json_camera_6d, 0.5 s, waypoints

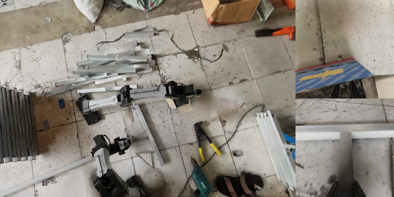R -104 265 1106, 76 -20 62, 38 91 -18, 25. L 233 6 1119, 45 22 87, 11 95 -29, 17. Camera 1169, 0 -19 -98
{"right": {"position": [-0.104, 0.265, 1.106], "rotation": [0.526, -0.369, -0.766, 0.378, 0.909, -0.177], "gripper": 0.025}, "left": {"position": [0.233, 0.006, 1.119], "rotation": [0.887, -0.230, -0.400, 0.114, 0.949, -0.295], "gripper": 0.017}}

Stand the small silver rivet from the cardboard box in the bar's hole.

{"right": {"position": [-0.105, 0.267, 1.110], "rotation": [0.543, -0.374, -0.752, 0.369, 0.910, -0.187], "gripper": 0.000}, "left": {"position": [0.226, 0.013, 1.135], "rotation": [0.917, -0.189, -0.351, 0.083, 0.951, -0.297], "gripper": 0.016}}
